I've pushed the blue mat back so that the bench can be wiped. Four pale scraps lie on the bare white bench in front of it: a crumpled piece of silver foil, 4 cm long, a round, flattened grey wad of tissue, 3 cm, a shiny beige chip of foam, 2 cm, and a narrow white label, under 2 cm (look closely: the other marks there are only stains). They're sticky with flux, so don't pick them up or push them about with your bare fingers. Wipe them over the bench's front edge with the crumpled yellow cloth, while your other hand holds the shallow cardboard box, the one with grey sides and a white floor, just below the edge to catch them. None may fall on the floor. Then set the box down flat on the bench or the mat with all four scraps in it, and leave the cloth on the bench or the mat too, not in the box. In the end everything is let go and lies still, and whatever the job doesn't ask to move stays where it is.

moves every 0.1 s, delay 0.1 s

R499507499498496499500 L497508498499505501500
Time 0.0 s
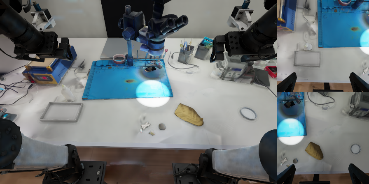C549 R572564339505589545600497493095 L432567344502589546600498499095

R497514499497493498500 L495516496497511503500
R495524498495488497494 L491526492495518504490
R494529498494484496494 L491529490495523505490
R493528499495482496493 L491529490496527506489
R491526499497480496500 L493529491497529506494
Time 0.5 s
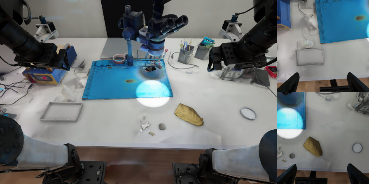C549 R571576337503594534600495507087 L426578341505593536598503480081

R490526500497479496495 L493528491497530506491
R489527500497478496500 L493528491497530506494
R489527501497478496494 L493529491497530506492
R489528500497478497495 L492531491496530505494
R490528500496478497494 L492532491495530505491
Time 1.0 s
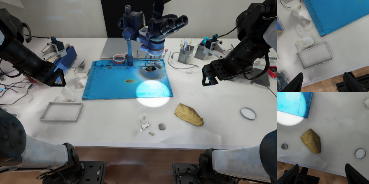C549 R569589335500597525595492532079 L421590338507596527586508449068

R490529500496479497500 L491533491495530504494
R490531501495478497494 L491535491494530504491
R490533501494479496500 L491535489494530505494
R491534500493479496494 L490535489494530505491
R492534499493479496500 L489535488493529506493
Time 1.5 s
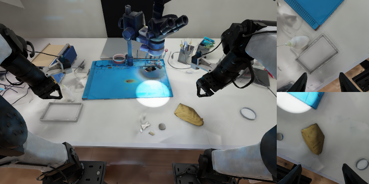C549 R565601335498599516583493555070 L416603335509598518563508422054

R494534499493479495495 L487536488493529506491
R494534498493479495500 L487536487492528506494
R494534498493480495494 L487536486492528506491
R494531498493481496500 L488533486493526506494
R496523498495485497500 L491525488494521504500
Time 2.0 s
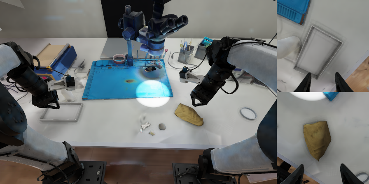C549 R563613334500600507569495572063 L411615333505599509537506407041

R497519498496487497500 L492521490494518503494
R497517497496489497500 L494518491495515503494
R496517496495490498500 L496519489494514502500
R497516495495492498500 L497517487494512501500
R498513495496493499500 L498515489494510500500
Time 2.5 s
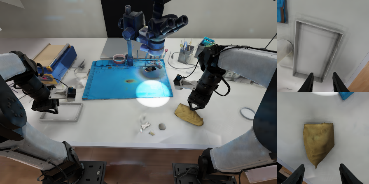C549 R562619335502600504560496580063 L408621333500600506518505402036

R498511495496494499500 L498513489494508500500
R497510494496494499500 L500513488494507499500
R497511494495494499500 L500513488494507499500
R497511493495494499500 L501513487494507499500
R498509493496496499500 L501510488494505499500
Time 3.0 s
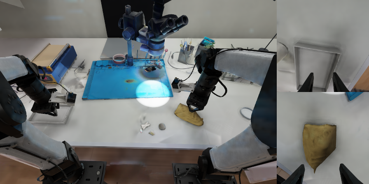C549 R562622335503600502555496584063 L407624333498600504508504400036

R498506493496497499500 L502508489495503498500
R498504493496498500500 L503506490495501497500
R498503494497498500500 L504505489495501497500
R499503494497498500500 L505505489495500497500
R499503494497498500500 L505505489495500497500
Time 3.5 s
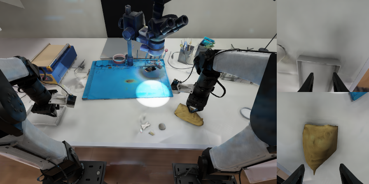C549 R562623335504600502554496584063 L406625333497600503506504400036

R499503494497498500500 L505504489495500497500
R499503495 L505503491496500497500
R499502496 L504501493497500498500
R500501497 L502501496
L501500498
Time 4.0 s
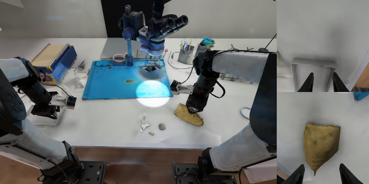C549 R561623334504600501552497585063 L407626330499600499507499400036

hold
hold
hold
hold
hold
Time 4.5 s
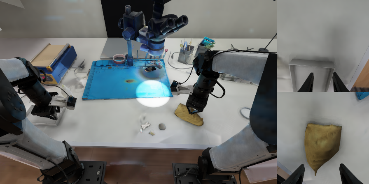C549 R561623334504600500552498585063 L407626330500600499507499400036

hold
R500503499 L488501497501496500500
R501506498 L476503493501491500500
R501508499 L464505490501487501500
R501508502 L459504492502486501500
R501506504 L464501499504490503500
R501506505 L468498503504492503500
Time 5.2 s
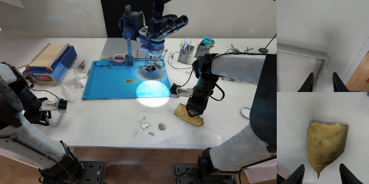C549 R561626332503600498552500585063 L396629323502600496524495403036

R501507505 L473498504504494503500
R501508505 L479498506504496503500
R501508505 L486497507504498503500
R501507505 L492502508503500503493
R501506506 L494507508503501503493
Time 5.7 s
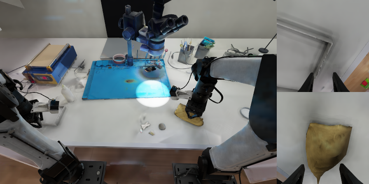C549 R561629331503600498552500585063 L390630322502600497530497405032

R501505506 L494511508503500502500
R501505505 L496513506502500502500
R501505505 L497512505
R501505505 L497510505
R501505505 L497510505502500502500
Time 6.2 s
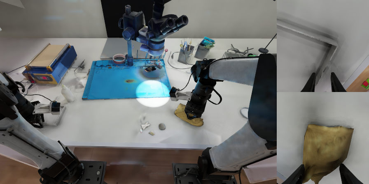C549 R561631332504600499552499586063 L390634322501600498530498405029

R501503504 L497507505
R501504504 L498505505502500501483
R501505504 L497503505502500501483
R501504504 L498502504502500501487
R501504504 L499502504
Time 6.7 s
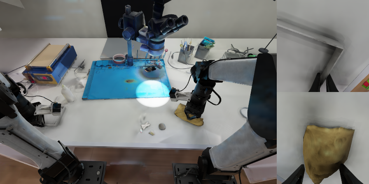C549 R561632332504600499552499586063 L389636323500600498529498404012

R500503503 L499502504502500501495
R500503503 L499503503
R500502503 L499502503501499501495
R500502502 L500502503
R500502502 L500502502
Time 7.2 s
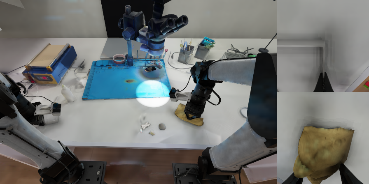C549 R561632332504600500552498586063 L389636323500600499529499404002

L500502501
L500502500
L500502500
L500502500
L500502500
L500502500
L500502500
hold
L500502500
L500502500
L500502500
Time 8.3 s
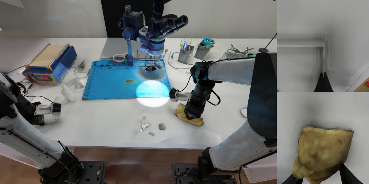C549 R561633333504600500552498586063 L389636323500600500529500404002

L500502500
L500502500
L500502500
L500502501
L500502500
L500502500
hold
R497500500499506501500 L506489497
R494500501499511501500 L512475493
R493499501500511500500 L513472491
R492499501500514500500 L525472490500502500499
R489499501499516500500 L536478488500504500499
R488499501499517500500 L546483486499505499499
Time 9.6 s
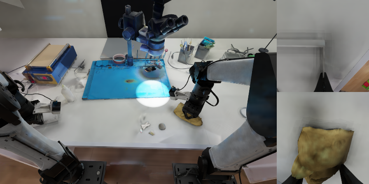C549 R560633333504600500563498578063 L394630321499600501529501404002

R491499500499514500500 L536486488499503499499
R491498500499514500500 L534489490499502499499
R490498500499515500500 L536492490499502500499
R488498500499517500500 L545494488499504500499
R490498501499514500500 L535493490
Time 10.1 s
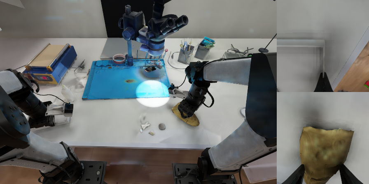C549 R557633333504600500576497565063 L411628318500600500523500403002

R490498501499512500500 L533493490500501500499
R490498501499511501500 L535494490500501500499
R488498501499511501500 L543494487500502500499
R490498500499509501500 L534494489
R486498500499506501500 L533494488499500500499
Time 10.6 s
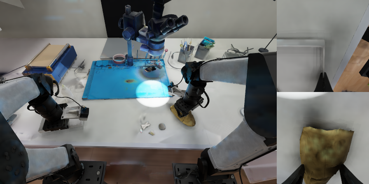C549 R554633333504600499584497554063 L426627315499600501516501401002

R482498500499504501500 L535495488
R478498501 L542495487499501500499
R481498501 L532495488
R482498501 L531495488499498500499
R481498501499502501500 L533496488500497501499
